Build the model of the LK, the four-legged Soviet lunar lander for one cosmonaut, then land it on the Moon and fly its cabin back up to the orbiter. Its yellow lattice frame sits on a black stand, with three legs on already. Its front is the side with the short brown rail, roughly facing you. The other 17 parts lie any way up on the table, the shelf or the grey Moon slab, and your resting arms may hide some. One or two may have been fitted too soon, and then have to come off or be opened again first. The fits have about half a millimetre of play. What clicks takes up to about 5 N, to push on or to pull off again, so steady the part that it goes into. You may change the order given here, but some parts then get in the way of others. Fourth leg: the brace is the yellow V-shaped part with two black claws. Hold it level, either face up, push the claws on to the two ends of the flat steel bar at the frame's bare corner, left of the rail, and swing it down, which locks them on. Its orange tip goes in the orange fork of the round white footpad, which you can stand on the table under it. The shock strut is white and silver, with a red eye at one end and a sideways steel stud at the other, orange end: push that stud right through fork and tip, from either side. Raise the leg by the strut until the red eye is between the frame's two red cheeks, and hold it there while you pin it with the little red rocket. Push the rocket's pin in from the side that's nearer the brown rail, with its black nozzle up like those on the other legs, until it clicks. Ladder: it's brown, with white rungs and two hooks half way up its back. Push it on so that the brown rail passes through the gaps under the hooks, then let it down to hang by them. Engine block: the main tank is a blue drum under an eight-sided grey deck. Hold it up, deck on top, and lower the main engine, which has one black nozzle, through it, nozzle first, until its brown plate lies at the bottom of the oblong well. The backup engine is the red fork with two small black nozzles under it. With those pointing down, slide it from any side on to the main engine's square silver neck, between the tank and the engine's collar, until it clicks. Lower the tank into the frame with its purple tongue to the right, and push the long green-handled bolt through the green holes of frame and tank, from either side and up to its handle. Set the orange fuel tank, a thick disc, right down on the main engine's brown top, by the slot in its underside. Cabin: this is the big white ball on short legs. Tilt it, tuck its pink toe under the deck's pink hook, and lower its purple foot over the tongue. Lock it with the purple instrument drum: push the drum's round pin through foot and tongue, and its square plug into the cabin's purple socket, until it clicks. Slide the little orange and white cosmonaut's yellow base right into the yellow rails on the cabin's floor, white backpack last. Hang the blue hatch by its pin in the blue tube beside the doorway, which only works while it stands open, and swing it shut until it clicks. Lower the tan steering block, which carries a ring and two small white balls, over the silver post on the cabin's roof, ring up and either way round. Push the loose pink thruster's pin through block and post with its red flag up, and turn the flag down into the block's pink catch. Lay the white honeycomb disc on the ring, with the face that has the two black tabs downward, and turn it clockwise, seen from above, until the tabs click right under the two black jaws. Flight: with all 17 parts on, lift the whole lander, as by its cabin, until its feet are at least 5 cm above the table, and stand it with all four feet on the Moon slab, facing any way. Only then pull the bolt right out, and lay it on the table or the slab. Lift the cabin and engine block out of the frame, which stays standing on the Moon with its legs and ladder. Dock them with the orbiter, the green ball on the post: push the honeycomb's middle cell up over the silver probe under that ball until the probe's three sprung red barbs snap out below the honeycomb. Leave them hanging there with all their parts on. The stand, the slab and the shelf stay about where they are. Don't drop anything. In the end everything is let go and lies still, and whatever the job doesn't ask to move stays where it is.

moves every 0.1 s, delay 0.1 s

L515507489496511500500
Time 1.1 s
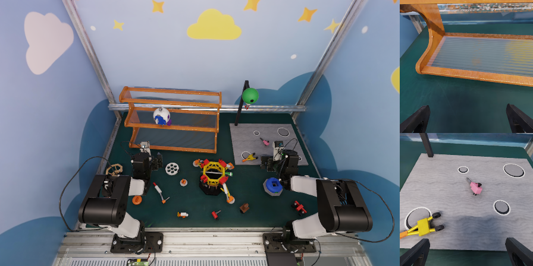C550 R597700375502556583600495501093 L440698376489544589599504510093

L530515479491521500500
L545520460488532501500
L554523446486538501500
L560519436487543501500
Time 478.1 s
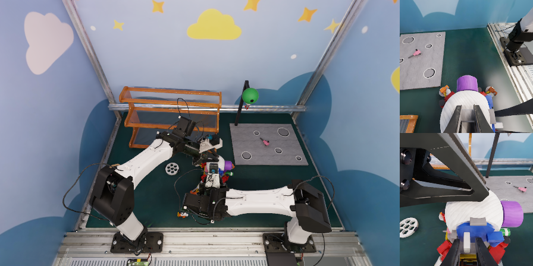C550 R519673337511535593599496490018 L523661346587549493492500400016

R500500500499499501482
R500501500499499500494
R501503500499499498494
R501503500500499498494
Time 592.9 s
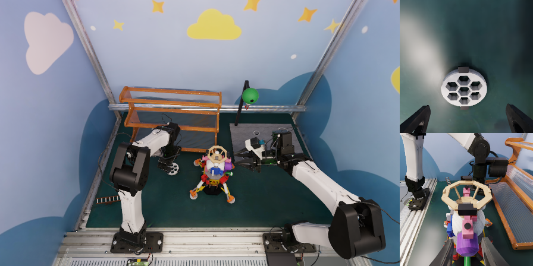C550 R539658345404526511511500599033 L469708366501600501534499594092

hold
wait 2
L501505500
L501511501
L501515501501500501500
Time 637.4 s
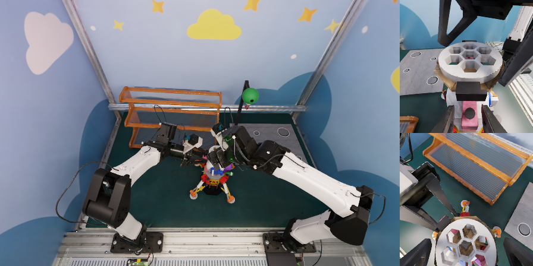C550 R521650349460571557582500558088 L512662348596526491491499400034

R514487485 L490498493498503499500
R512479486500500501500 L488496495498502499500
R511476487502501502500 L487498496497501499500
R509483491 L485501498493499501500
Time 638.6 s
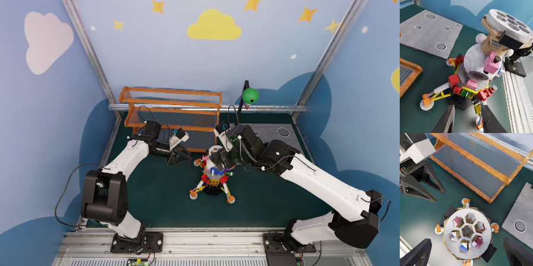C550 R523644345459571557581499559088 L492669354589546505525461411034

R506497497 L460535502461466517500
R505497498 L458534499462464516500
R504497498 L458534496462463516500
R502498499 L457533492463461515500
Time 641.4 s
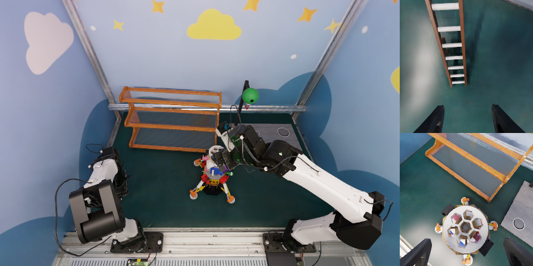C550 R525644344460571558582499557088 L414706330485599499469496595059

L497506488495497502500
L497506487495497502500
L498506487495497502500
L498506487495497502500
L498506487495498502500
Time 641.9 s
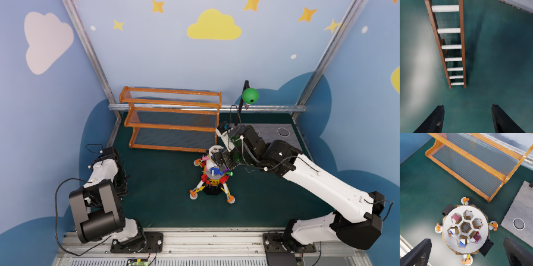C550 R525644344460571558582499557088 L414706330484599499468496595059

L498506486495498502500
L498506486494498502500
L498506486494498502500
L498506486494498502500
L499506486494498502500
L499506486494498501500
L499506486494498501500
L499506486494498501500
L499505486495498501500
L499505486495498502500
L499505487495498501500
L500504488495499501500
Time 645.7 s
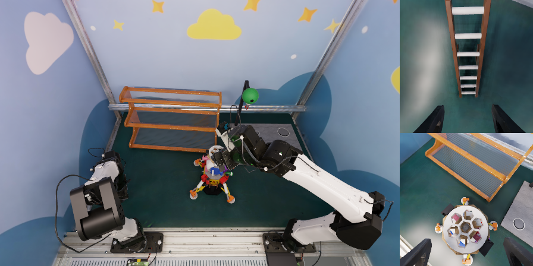C550 R525644344460571558582499557088 L414711326483598493466501594059

L495511504503500501500
L496510503
L497510501
L498510500501501500500
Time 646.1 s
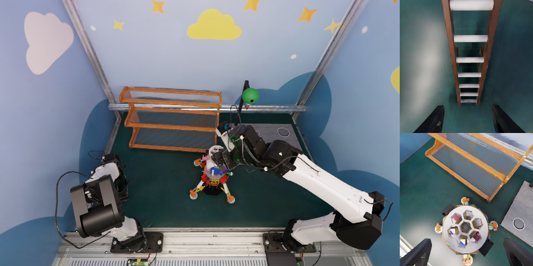C550 R525644344460571558582499557088 L413714326483598493465500594059

L498508501
L498505502
L498503503
L498502502
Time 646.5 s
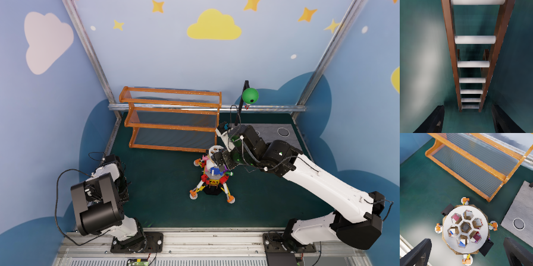C550 R525644344460571558582499557088 L413716326483598493465501594059

L498502502
L499502501
L499502501
L499502501
L499502501
L499502501
L499501501
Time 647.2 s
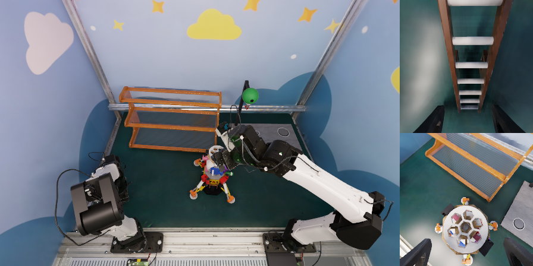C550 R525644344460571558582499557088 L413716326483598493465500594059

hold
hold
hold
L500500501501500500460
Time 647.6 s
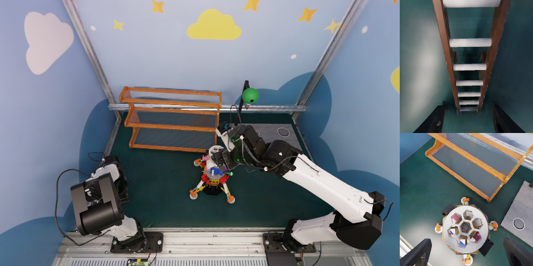C550 R525644344460571558582499557088 L413716326483598494466500594059

L500500501500500500460
L500500501500500500472
L501500501500500499488
L500500501500500499488
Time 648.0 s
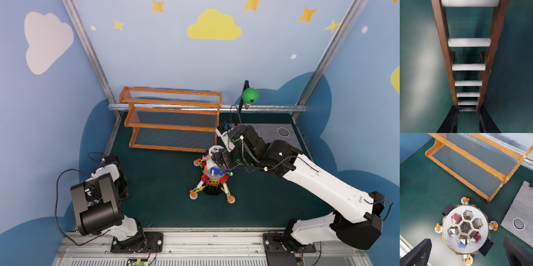C550 R525644344460571558582499557088 L413716326483598494466500594026

L500500501500500499488
hold
hold
hold
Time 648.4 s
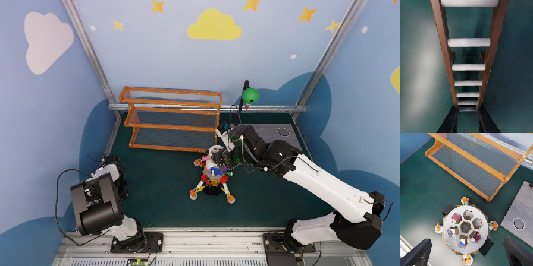C550 R525644344460571558582499557088 L412716326483598494466500594026

hold
R509503489497497495500 L503494495498500499490
R519506477495493490500 L504489489495499499490
R518491464498484492500 L507479489496501502490
R513475455501475496500 L508469493498503506490
R513480457505469500500 L521463497502512512490
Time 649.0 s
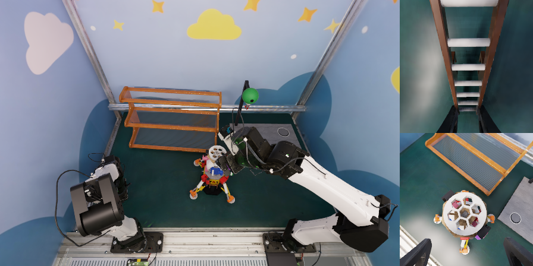C550 R529641336458574553576496565088 L414713323483598490468504595026

R516495462508466501500 L534463497504519516490
R517528477508467498500 L542470494504523517490
R512549493508469497500 L542478487503522516490
R504563508509470497500 L537483486501520516490
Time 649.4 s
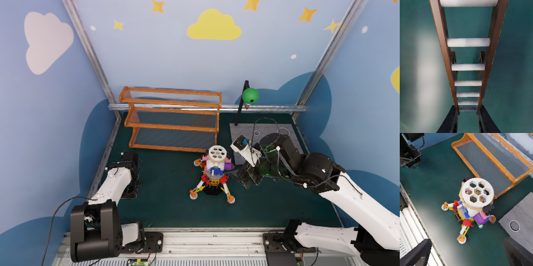C550 R538643328445570546557491582088 L429703326469595506497493600026

R500568516511470498500 L535484488502520516490
R503569519510472499500 L534483491504520517490
R506569521510474500500 L534481494506521517490
R507563518507478501500 L537479498508523517490
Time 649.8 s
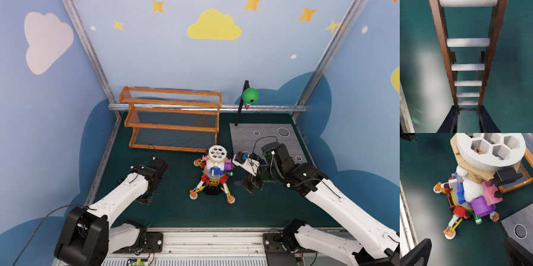C550 R545668333442572537540486591088 L444700323460590518529494596026

R506562515504481501500 L541477503510525516490
R504548509501485501500 L550478504512529516490
R503537504499489501500 L556480504513531515490
R499520501500492502500 L563483502515533514490
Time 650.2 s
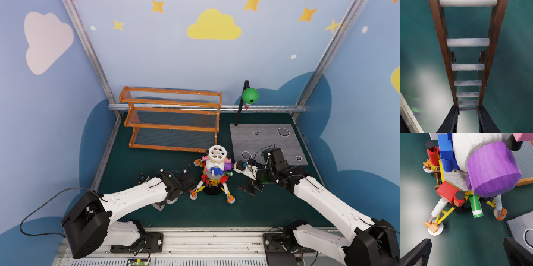C550 R549686337440574530530486594088 L463696322458582539562495578026

R497511498500494503500 L566486501517534512490
R497508496499495503500 L572490497519536509490
R498508495497496502500 L577494494520537505490
R499509494496497502500 L583500490521539502490
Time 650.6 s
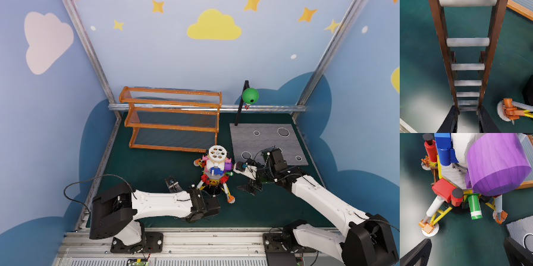C550 R548686338438573530527483595088 L486696319470571564588496546026

R499510494496497502500 L587505488522540501490
R499510494496497502500 L583509487521538501490
R500510494496497501500 L579510486519536501490
R500510493496498501500 L561506494516528501490
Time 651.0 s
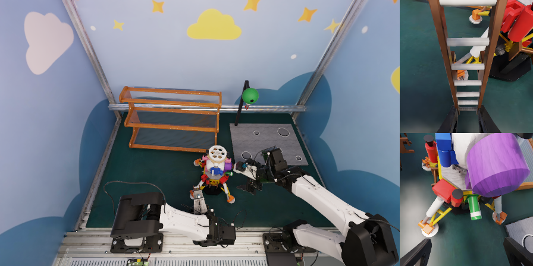C550 R548686339438572530526483595088 L509703313496559580600497507026

R500510493495498501500 L546502501513521500490
R500510493495498501500 L525496511510511500490
R500510493496498501500 L508495517508505500490
R500510493495498501500 L501494515506501500490
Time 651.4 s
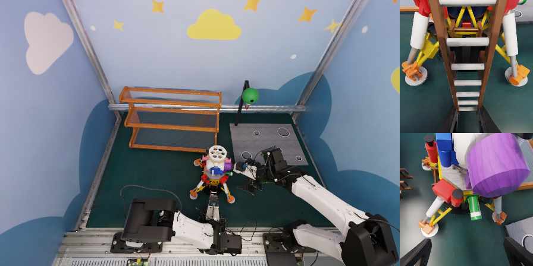C550 R548686339438572530526483595088 L519705313509554584599498490026

R500510493495498501500 L500494509505501500490
R500510493496498501500 L503491503505501499490
R500510493496498501500 L502491502505501498490
R500510493495498501500 L501492502504501498490
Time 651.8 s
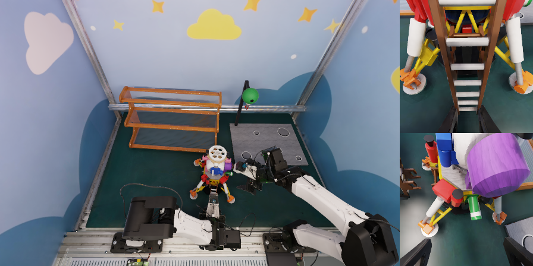C550 R548686339438572530526483595088 L518706315509553584599499490026

R500510493496498501500 L501492502504501498490
R500510493496498501500 L501492502504500498490
R500510493496498501500 L500492502504500498490
R500510493495498501500 L500492502504500498490
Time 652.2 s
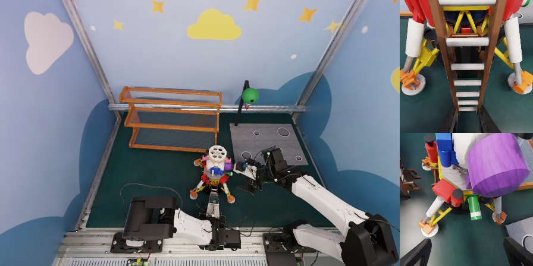C550 R548686339438572530526483595088 L519706315509553584599499489026

R500510493496498501500 L500492502504500498490
R500509494496498501500 L500492502504500498490
R500508495496498501500 L500492502504500498490
R500507495496498501500 L500492502504500499490
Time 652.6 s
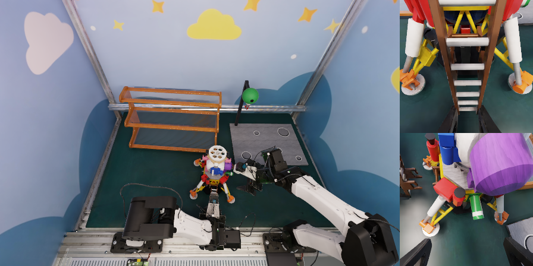C550 R548687338438573529526484595088 L519706315510552585599499489026

R500507495496498501500 L500493501503500499490
R500507495497498501500 L500494500
R500507495497498501500 L500494500
R500507496497499501500 L500495500
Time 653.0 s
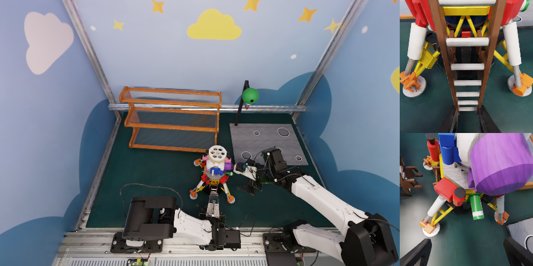C550 R548687338438572529526484595088 L519705316509551586599499490026

R500507496497499501500 L500495500
R500507495496499501500 L500495500
R500507496497498501500 L500495500
R500507496497498501500 L500495500
R500507496497499501500 L500495500
R500507495496499501500 L500496499
R500507495496499501500 L500498499
R500507495497499501500
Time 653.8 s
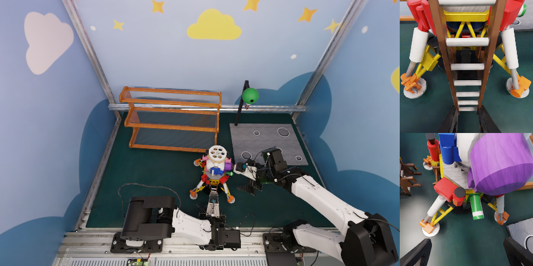C550 R548687338438572529526484595088 L519704316510550586599498490026

R500507495497499501500
R500507495497498501500
R499506496497498501500
R499506496497499501500
R499505496497499501500
R500506496497499501500 L500501503
R499506496497499501500 L501501506
R499506496497499501500 L502501505
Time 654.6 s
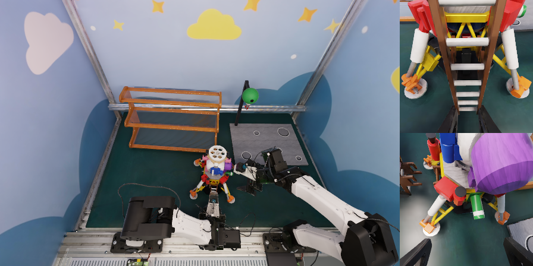C550 R548687338438573529526484595088 L519704316510550586599499489026

R500506496497499501500 L502501507500500500490
R500506496497499501500 L503501508
R499506496497499501500 L502501510500500500490
R499506496497499501500 L501501511
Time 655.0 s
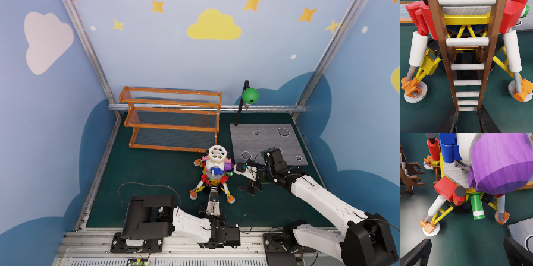C550 R548687338438572529526484595088 L518704318509550586599500490026

R500506496497499501500 L502501507
R500506496497499501500 L503501504
R499506496497498501500 L505499502
R500506496497499501500 L504499501
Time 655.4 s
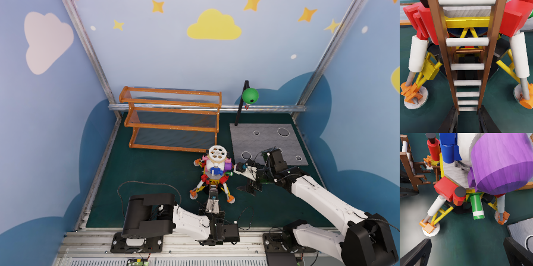C550 R548687338438572529526484595088 L518704320508549587599501490026

R500506496497499501500 L503500501
R500506496497499501500 L503500501
R500506496497499501500 L503500501
R500506496497499501500 L503500501
R499505496497499501500 L502500501
R499505497497499501500 L503500501
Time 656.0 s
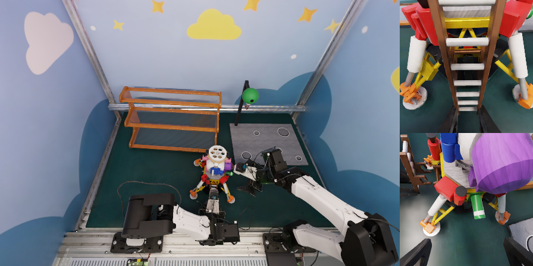C550 R548687338437572529526484595088 L518704320509549587599501489026

R500505497497499501500 L502500501
R500505497497499501500 L502500501
R500504497 L502500501
R499504497 L502500501
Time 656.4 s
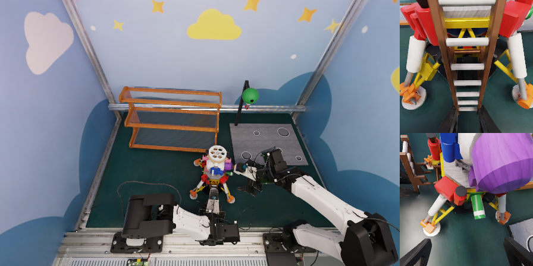C550 R548688338437572528526485595088 L518704320509549587599501489026

R499504497 L502500501
R500505497
R500504497
R499504497
R499504497
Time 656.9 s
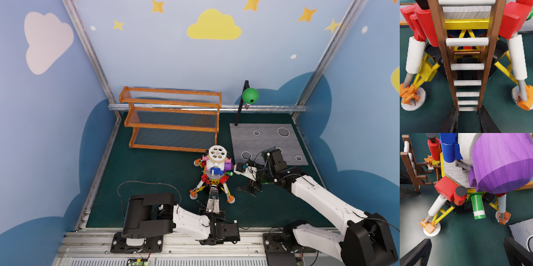C550 R548688338437572528526485595088 L519704320509549587599500490026

R500504497 L501500502
R500504497 L502500505
R500504497 L502500507
R500505497 L502501507
R500504497 L502502506
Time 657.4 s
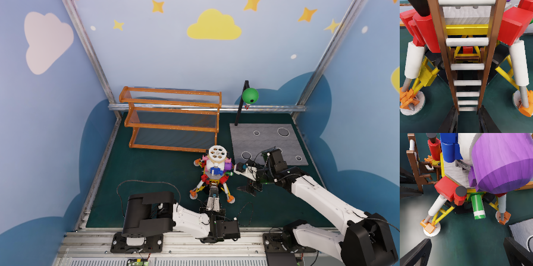C550 R548688338437572528526485595088 L519704322509549587600500490026

R500504497 L502502506
R500504497 L501502506
R500504497 L501501507
R500504497 L501501504
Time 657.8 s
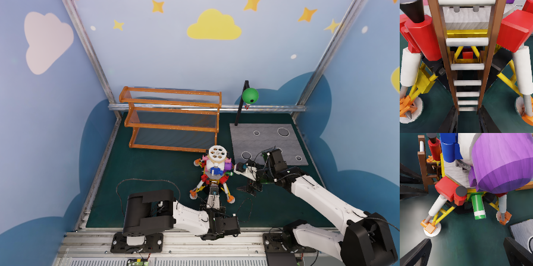C550 R548688338437572528526486596088 L519704325509549587600500490026

R500504497 L501501502
R500504497
R500503497
R500502498
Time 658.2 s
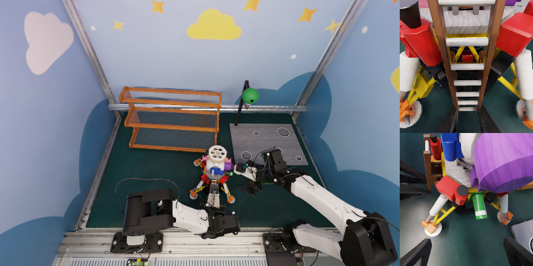C550 R548688337437572527525487596088 L519704325509549586599500490026

hold
hold
L500502498496499500490
L501503496492499500490
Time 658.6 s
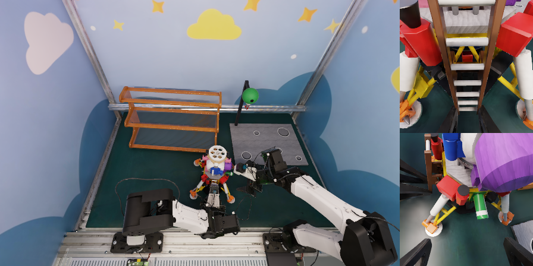C550 R548688337436572527525487596088 L519704325509550586599500489026

L501505496493499501490
L501505497495499500490
L501504498497499500490
L501503499
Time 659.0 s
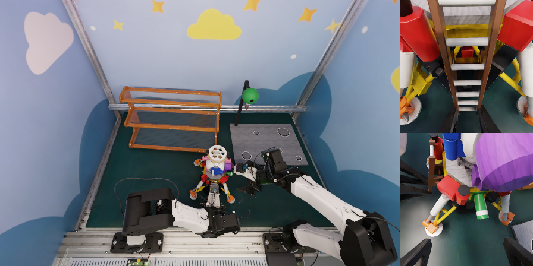C550 R548688337436572527525487596088 L519706325509554584599500489026

L501502499
L501502499
hold
hold
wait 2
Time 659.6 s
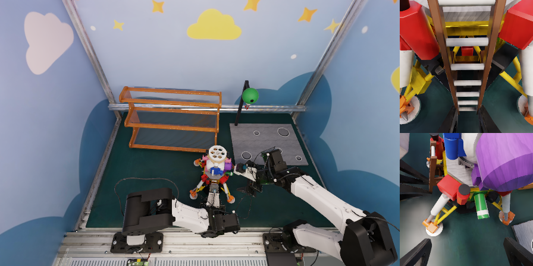C550 R548689337436573526525487596088 L519706324509555583599500490026

hold
hold
hold
L500502500
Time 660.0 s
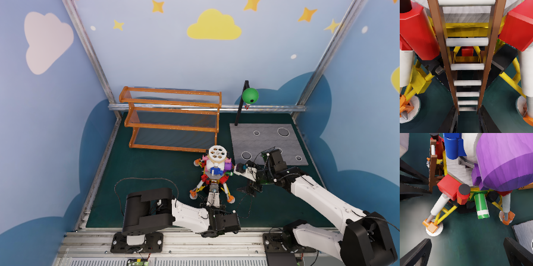C550 R548689337436573526525487596088 L519706324508555583600499491026

hold
hold
hold
hold
R499494494496498501500 L501500500500500500519
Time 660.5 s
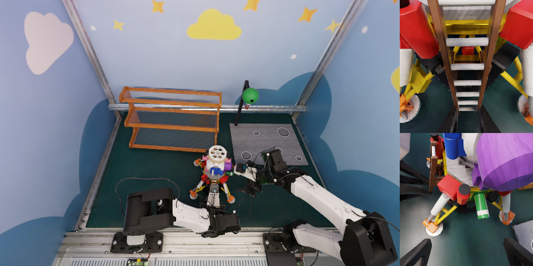C550 R548689337436573526525487596088 L519706324508555583600500491026

R498488487492497502500 L501500500500500500519
R493469488491496505500 L498501500500500501515
R488449494494495508500 L495501499
R482427503497494514500 L492500496500499502500
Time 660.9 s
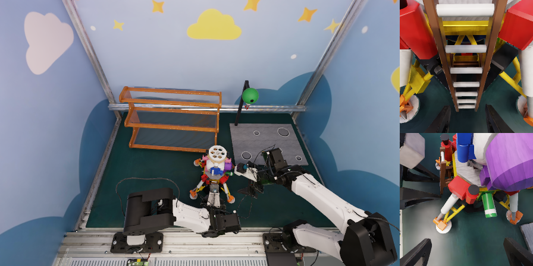C550 R547683334433572519523495597088 L519706324508555583600500491044

R478416506498493517500 L490498493500498503500
R474415515499493520500 L491493488
R470417522500493521500 L494488484
R468439524499495518500 L500483482501501498500
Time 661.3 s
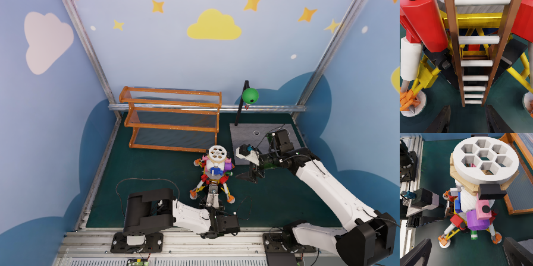C550 R539657341420558517517495598088 L518706322505557582600502492044

R467456523498496514500 L502481484502501497500
R471480510497496509505 L500484490502500497500
R473492501497495506505 L500486496502500497500
R481494497499497504500 L498489500
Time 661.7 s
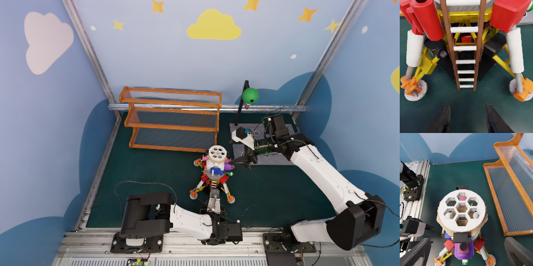C550 R532650347415551512514500599092 L519704317507557582600501491044

R488493498500498503500 L497490501
R493494500 L497491501
R495494501 L497491501
R495495501 L497492501
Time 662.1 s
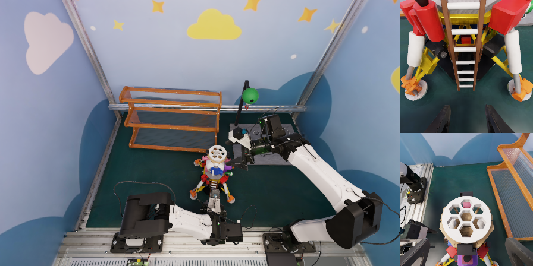C550 R530650346414550510512501599092 L519703317507557582600500491044

R495495501 L497492501
R495494500 L497492501
R495494500 L497492501
R495494500 L497492501
R495494500 L497492501
R495494500 L497492501
R495494500 L497493501
R496494500 L496496501
R497495501 L496500500
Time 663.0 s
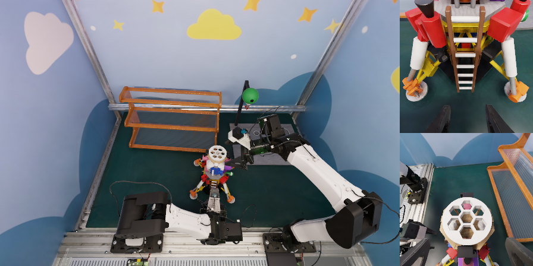C550 R529650346414550510512502599092 L519701318509556582600498491044

R498496501 L496501500
R498496501 L497501500
R499496501 L497501500
R499496501 L497501500
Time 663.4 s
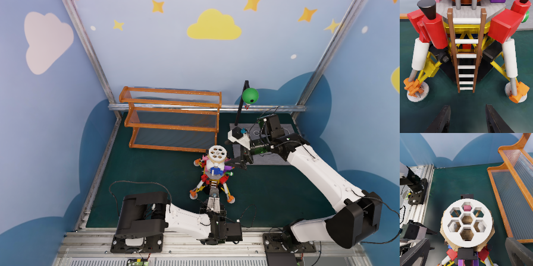C550 R529649346413549510512501599092 L519701318508556583600499491044

R499497501 L497501500
R499497501 L497501500
R499497501 L498501500
R499497501 L498500500
R499497501
R499497501
R499497501
R499497501
R500498500
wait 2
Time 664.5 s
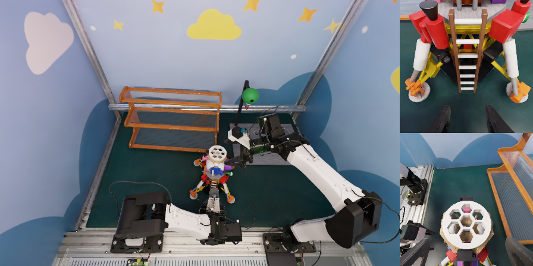C550 R529648346413549510512501599092 L518701318508555583600499491044

hold
R495502501501501500500
R490504503
R487507504
R487512505
R489515506500503498500
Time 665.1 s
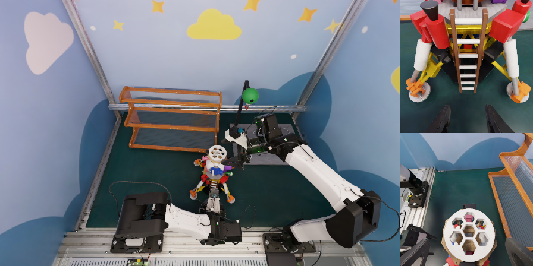C550 R524648346412547509510499600092 L518701318508555583600500491044

R491517506499504498500
R493516507499504498500
R494515506499503498500
R495515505499503498500
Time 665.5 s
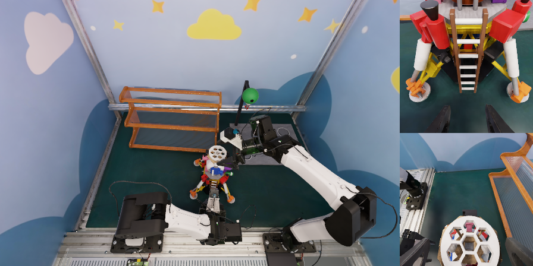C550 R521650346412546509510500599092 L518701318508555583600500491044

R495516503499502497500
R496516503499502497500
R498514503499503497500
R501513504499503497500
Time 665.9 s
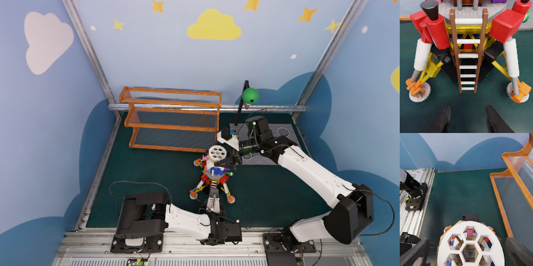C550 R518651346412547508510500600092 L518701318508555583600500491044

R502511503499503497500
R503511503500503497500
R503511503500503497500
R503511503500502497500
